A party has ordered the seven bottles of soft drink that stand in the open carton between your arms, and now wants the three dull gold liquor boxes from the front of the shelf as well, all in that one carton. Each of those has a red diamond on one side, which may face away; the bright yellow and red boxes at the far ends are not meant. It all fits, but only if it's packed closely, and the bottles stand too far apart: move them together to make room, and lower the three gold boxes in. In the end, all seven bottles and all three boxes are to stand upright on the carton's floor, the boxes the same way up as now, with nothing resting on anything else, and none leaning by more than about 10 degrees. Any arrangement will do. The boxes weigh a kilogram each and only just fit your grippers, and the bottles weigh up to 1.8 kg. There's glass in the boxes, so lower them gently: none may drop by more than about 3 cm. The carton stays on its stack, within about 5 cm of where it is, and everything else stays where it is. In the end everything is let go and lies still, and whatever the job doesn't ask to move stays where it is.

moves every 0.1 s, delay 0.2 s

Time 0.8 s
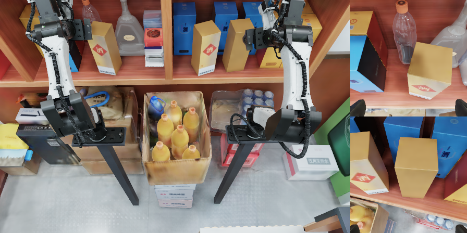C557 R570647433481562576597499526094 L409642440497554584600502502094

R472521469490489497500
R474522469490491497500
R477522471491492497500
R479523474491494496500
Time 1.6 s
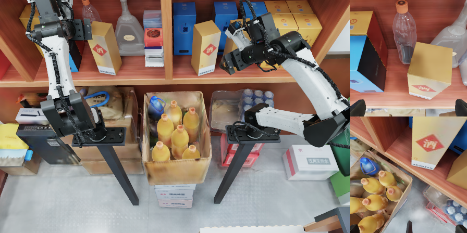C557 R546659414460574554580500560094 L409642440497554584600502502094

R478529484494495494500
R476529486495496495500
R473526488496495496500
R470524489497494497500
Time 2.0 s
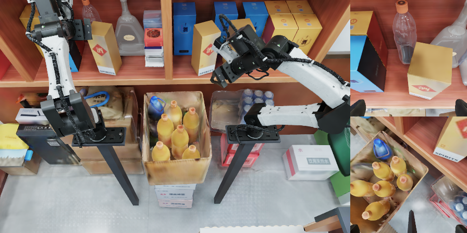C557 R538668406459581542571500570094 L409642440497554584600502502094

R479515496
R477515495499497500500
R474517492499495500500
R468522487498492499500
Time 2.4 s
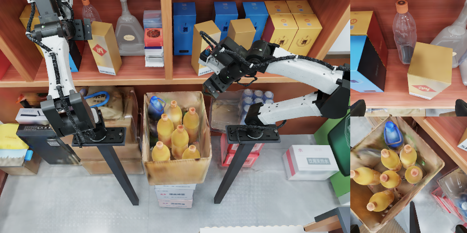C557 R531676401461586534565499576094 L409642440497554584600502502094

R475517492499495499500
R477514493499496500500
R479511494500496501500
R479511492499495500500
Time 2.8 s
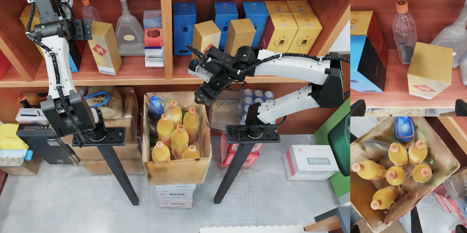C557 R523684397463589527557499582094 L409642440497554584600502502094

R482512493499496500500
R484510493499496500500
R486508493499497501500
R490505495
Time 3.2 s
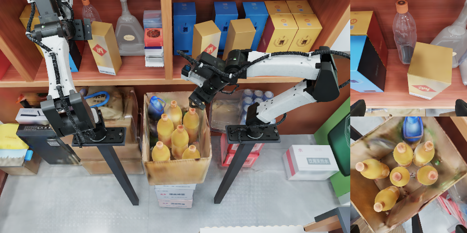C557 R519687395463590525553499585094 L409642440497554584600502502094

R492505496499498501500
R492506495
R492508494498497499500
R491508493498497499500
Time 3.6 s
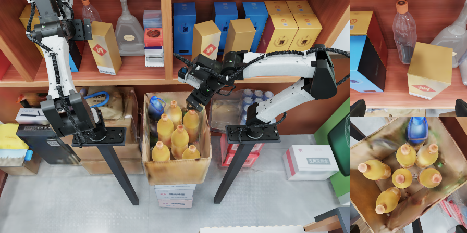C557 R516689394462590523551499586094 L409642440497554584600502502094

R492507494498497499500
R493504494
R495502495
R496501496
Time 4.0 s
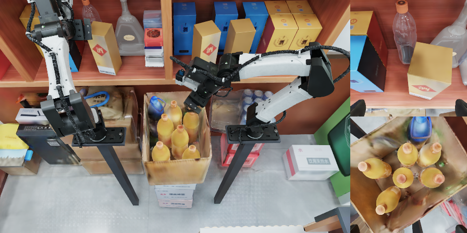C557 R514691393464590522549498587094 L409642440497554584600502502094

R497501496
R497501496
R497501496
R497501496
R497501496
R497501496
R498501497
R498500498
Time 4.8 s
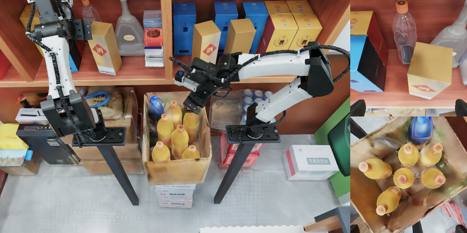C557 R514691393464590522549498587094 L409642440497554584600502502094

hold
hold
hold
R500505496499498499460
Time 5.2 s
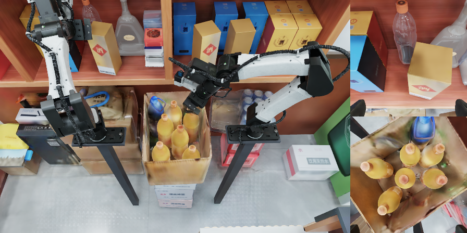C557 R513692392463591521548499588094 L409642440497554584600502502094

R501511493499496498460
R503523485498491495480
R505533479497487493500
R504530481497488493500
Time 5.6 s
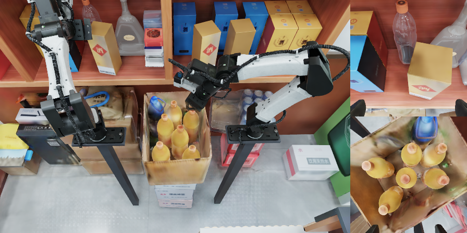C557 R513693391463591520546499589055 L409642440497554584600502502094

R503531481497487494500
R501531479498486494500
R502532479498486494500
R502533478498485493500
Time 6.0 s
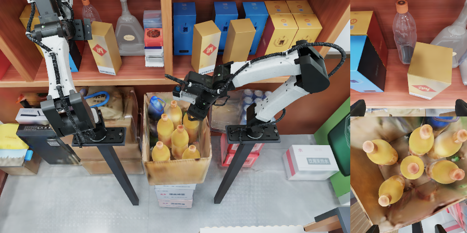C557 R515704385469594513535499594055 L409642440497554584600502502094

R502533478498485494500
R502532479498486494500
R502534478498486494500
R501533480498487494500
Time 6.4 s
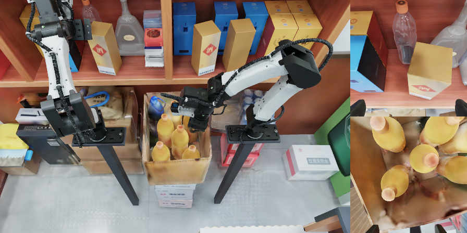C557 R516713378476597507522498598055 L409642440497554584600502502094

R501531481498488495500
R501528487499491496500
R500524491499494498500
R499521495499495499500
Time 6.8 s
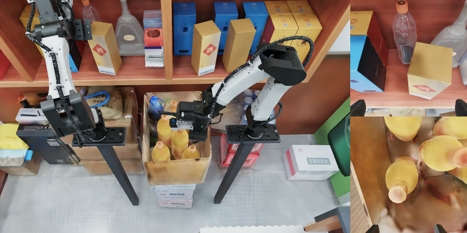C557 R517725372483599502508499600055 L409642440497554584600502502094

R500518496499496499500
R501515496500497499500
R502511497
R503509498
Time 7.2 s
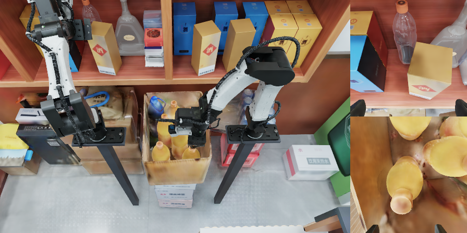C557 R516732370484599501503500600055 L409642440497554584600502502094

R504510500
R505511500
R506512500
R506511500
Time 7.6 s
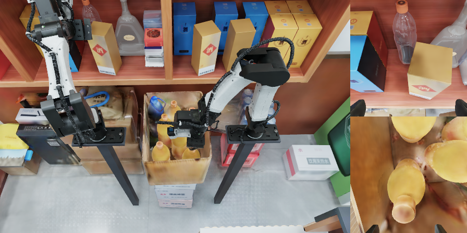C557 R515734369483599501502500600055 L409642440497554584600502502094

R506508500
R506505500
R506503500
R507503501
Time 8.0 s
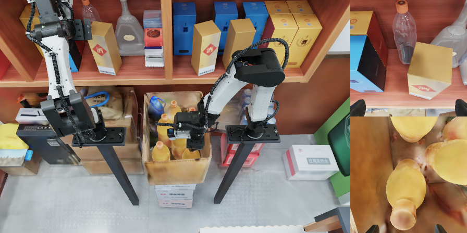C557 R515737369484599501502500600055 L409642440497554584600502502094

R508503501500499497500
R508503501500499497500
R508503501500499497500
R508503501500499497500
R508504501500499497500
R508503500500500497500
R507503500
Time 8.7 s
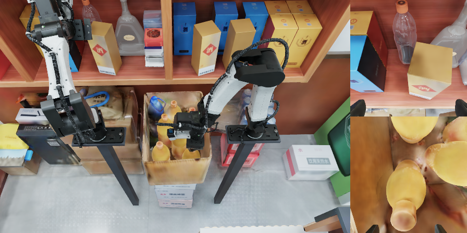C557 R514737369483599501501500600055 L409642440497554584600502502094

R506503500
R506503500
R506503501
R506502501
R506502500
R506502500
R506502501
R506502500
R506502500
R506502500
R506502501
R506502500
R506502500
R506502500
R505512498500500496500
R504522496500500495500
R503526496500500496500
R497523497
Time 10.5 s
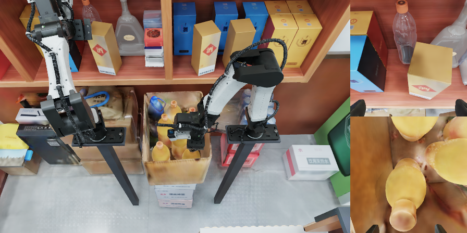C557 R516739369486599501501499600055 L409642440497554584600502502094

R493515498499501503500
R493511498499501503500
R495505499499501503460
R496502499499501502460
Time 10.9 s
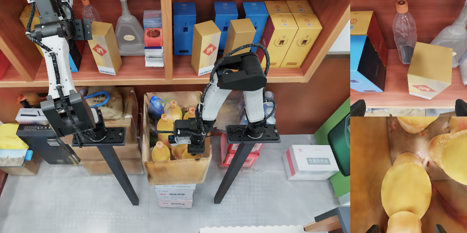C557 R517746368489599501500499600055 L409642440497554584600502502094

R499501499499501501466
R499501500500501501474
R499501500500501501474
R499501500500501501474
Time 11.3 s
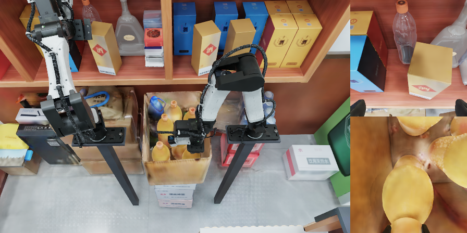C557 R516747368488599500500500600027 L409642440497554584600502502094

R493495499500501503490
R488488499499501505490
R482483499499501507490
R476479498499501509490
R470473498499501512490
R464468497499501514490
R471469495498501513490
R478472493498501512490
R488473488497501511490
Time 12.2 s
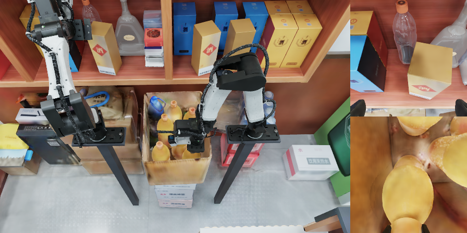C557 R516746368488599500500500600027 L409642440497554584600502502094

R499474484495501509490
R502476484495502508490
R498478486495503507490
R489486489496503507490
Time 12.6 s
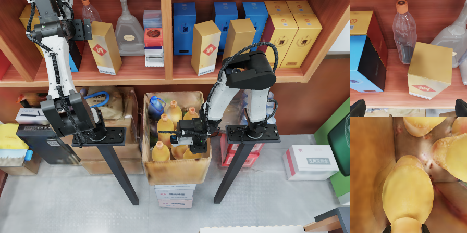C557 R519743365485599499499501600027 L409642440497554584600502502094

R483492490495502508490
R483497490495501508490
R485502491496501507490
R488504491496501505490
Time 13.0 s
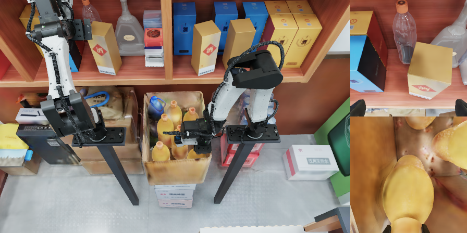C557 R522742365486599499500501600027 L409642440497554584600502502094

R489503492496501504490
R491501493496500503490
R493500493496500503490
R494499495498500503490
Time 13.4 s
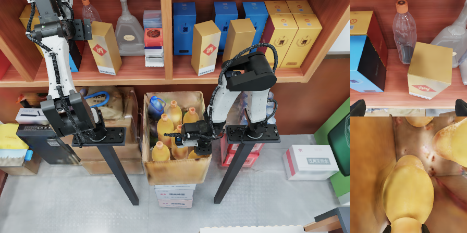C557 R523746365487599500501501600027 L409642440497554584600502502094

R495498498499500502490
R496499501
R497499503501500501490
R497499503
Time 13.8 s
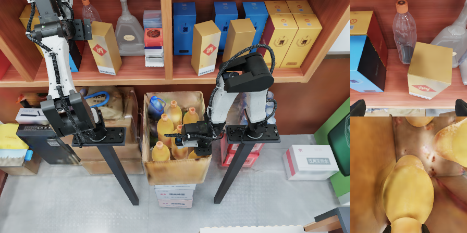C557 R523747365486599500501501600027 L409642440497554584600502502094

R497498503
R497498503
R497498502
R497498502
R497498503
R497498503
R497498502
R497498502
R497498502501500501517 L506502497499502500460
R497498503501500501517 L512505495498504500460
R497498503501500501515 L524510488495509500480
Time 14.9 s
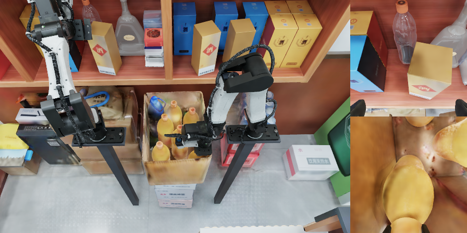C557 R523747365486599500501501600028 L409642440497554584600502502084

R497498503 L534515482493512500500
R497498502 L534514479493512501500
R497492502 L535515477493512501500
R497485502 L534516476492512502500
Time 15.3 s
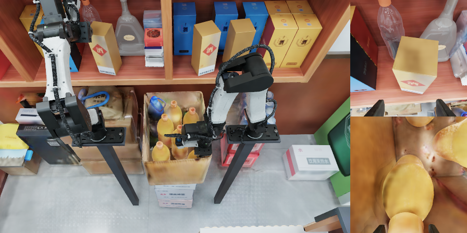C557 R523747365486599500500501600043 L417645439506557582600500493054

R496480502 L535518476491513502500
R497469503 L534519476491512502500
R500462505501501499500 L533520475491511502500
R501458505 L532519476491510502500
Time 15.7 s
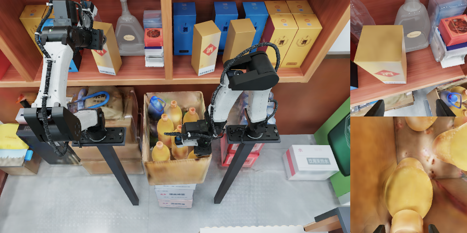C557 R522744365484599499500501600043 L430649433518563576597501475054

R503459513502505499500 L530520475491510503500
R507462520502507499500 L528521475491510503500
R509466524502509499500 L524521477492508503500
R508467529502510500540 L521522477492508503500
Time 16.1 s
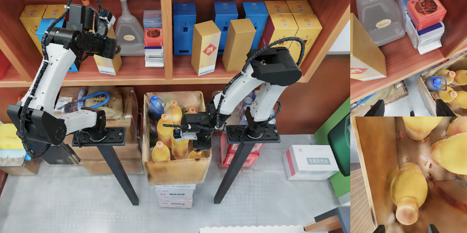C557 R520733365480598499501502600043 L441653427528569567592501460054

R505466533502511502540 L519522477493508504500
R504466535502512503531 L519523477493508504500
R503466536503513504512 L518525477493509504500
R502466535503512505506 L516526478494509504500
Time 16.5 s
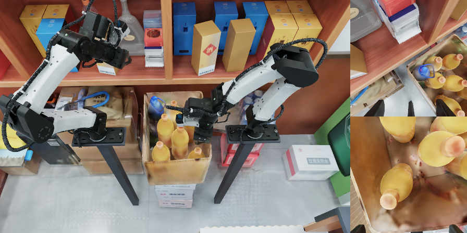C557 R521723375477597502516501599085 L453661419536575555583500445054

R502466534503512505500 L514526478494509505500
R504464535504513506500 L516526478494510505500
R505463534504513506500 L518527478495511505500
R506466531504512506500 L516526481496510505500
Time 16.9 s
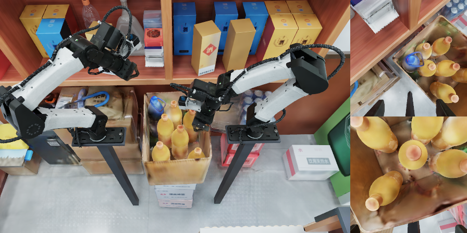C557 R522715385473596508530501595094 L459669412539580545576500435054

R509467529504513506500 L518526481496510504500
R513468528504514506500 L520526483497511504500
R513470525504513506500 L520523484497510504500
R516470524505513506500 L521524484497511504500
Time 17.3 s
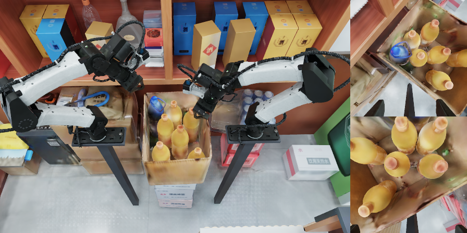C557 R524706397468593516546501589094 L465678403540586533563500423054

R520470524506514506500 L522525483498511504500
R520472522505513506500 L520524484498510504500
R521471522506513506500 L519526482498510504500
R522471521507514505500 L519527482498510505500
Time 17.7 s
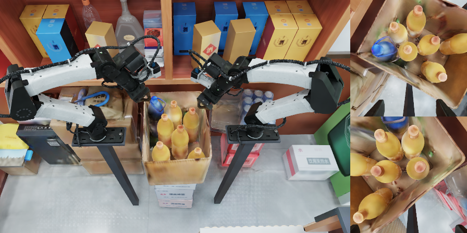C557 R529700404465591524559501581094 L471687396538590522551500414054

R520471519506513505500 L517526483499510504500
R521470520507513505500 L514529482499510505500
R522470522507514505500 L512532481499510505500
R522471521508514505500 L511533480498510506500
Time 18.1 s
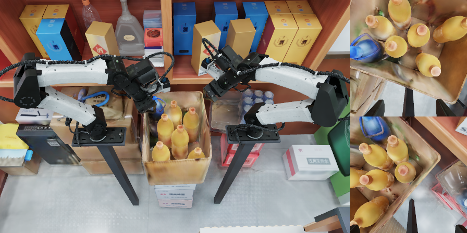C557 R535695410465588532569501572094 L476696390534593514539500408054

R522471520508513505500 L509534480498509506500
R523471520508513504500 L508535480499509506500
R524470521508513504500 L506537478499509506500
R515474515506508503500 L504526485499506504500
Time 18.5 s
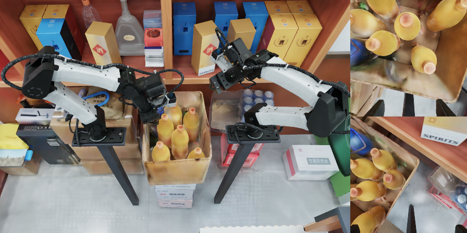C557 R543689417469584543581500558094 L479708382527596507526500404054

R517474515506508503500 L504526487499505504500
R520472517506510503500 L505528485499506504500
R525470521506513503500 L503536480499508506500
R527469522505513503500 L501538484499506506500
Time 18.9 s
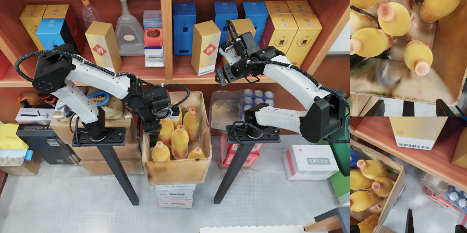C557 R550684423474582551588499547094 L480717377522598504517500401054

R528469523504513502500 L504535489500503503500
R529472522503512502500 L506532493500501501500
R527474524503511501500 L505526495
R527474526503511501500 L504521498
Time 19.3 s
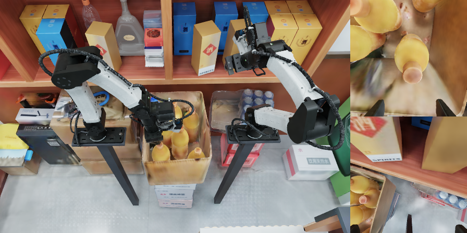C557 R561677431482579558595500530094 L480729372515599502509501400054

R521476523503508501500 L503515499
R515478525503506501500 L501510499
R509481524503504501500 L498506499
R506480524504503501500 L496504499
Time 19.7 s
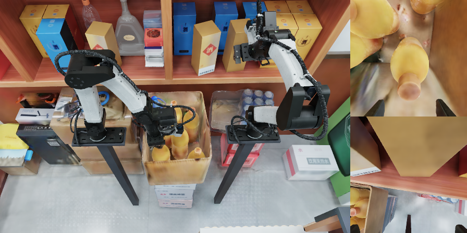C557 R570674438490581558599500516094 L482735372516599502509500400054

R503481524506502501500 L494504499
R501482523506501501500 L492505499500499504500
R499482522507500501500 L492505499500499504500
R499481522508500501500 L492505499500499504500
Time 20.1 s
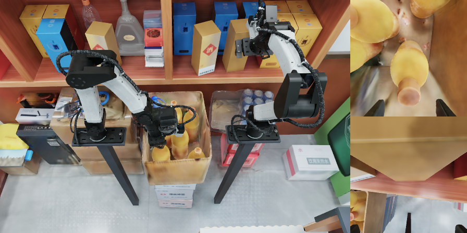C557 R571673443492582556599500514094 L483735372518598502509500400054

R499481521508500501500 L493504498500499503500
R499481519508500501500 L493504498500499503500
R499480519508500501500 L492504499500500503500
R498481519508500501500 L492504499500500504500
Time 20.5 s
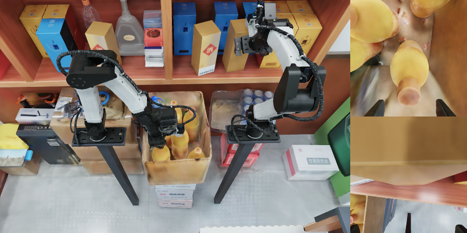C557 R571673446492583556599500514094 L483735371518598502509500400054

R498481519508500501500 L492504499500500504500
R498481516508500501500 L492504499500500504500
R499481514508500501500 L492504499500500504500
R500481512507500501500 L492504499500500504500
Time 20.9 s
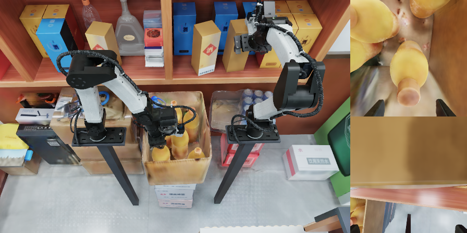C557 R571673449492583556599500514094 L483735371518598502509500400054

R500481512507500501500 L492503499500499503500
R499482512507500501500 L493502499
R498483511507500501500 L494502499
R499483510507500501500 L495501500
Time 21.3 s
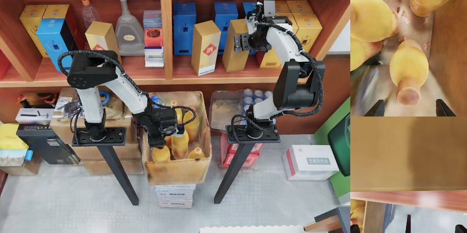C557 R571673449492582556599500514094 L483736371517598502509500400054

R500483510507500501500 L495501500
R500483510507500501500 L495501500
R499483510507500501500 L495501500
R498483510507500501500 L495501500
R499483510507500501500 L495501500
R500483510507500501500 L495501500
R500483510507500501500 L495501500
R499483510507500501500 L496501500
R498483510507500501500 L497501500
R499483510507500501500
